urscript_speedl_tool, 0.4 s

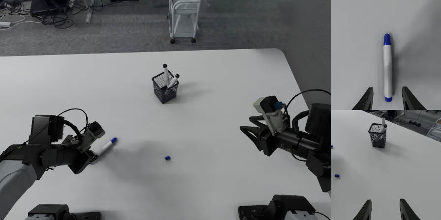R 239 526 246, -55 56 62, 75 -1 66, 42. L -241 647 201, 30 90 32, 72 1 -69, 42. Camera 698, 0 87 49, 100 0 0

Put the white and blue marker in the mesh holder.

speedl(in_tool([0.000, 0.000, 0.000, -0.01, 0.00, 0.00]), a=5) # right
rq_move(138) # right
speedl(in_tool([-0.009, 0.001, 0.035, -0.01, -0.01, 0.00]), a=5) # left
rq_move(143) # left
